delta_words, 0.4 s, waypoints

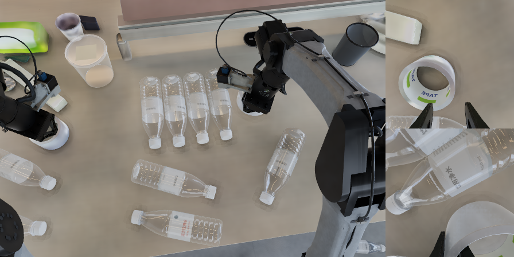R 148 635 344, -20 98 1, 38 7 92, 15. L -363 615 273, 6 98 17, 94 1 -35, 41. Camera 700, 0 91 40, 100 0 0

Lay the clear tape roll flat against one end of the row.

R up 5 away 1 tipaway 1 close 15 L right 3 down 1 away 2 cw 1 tipright 1 close 1
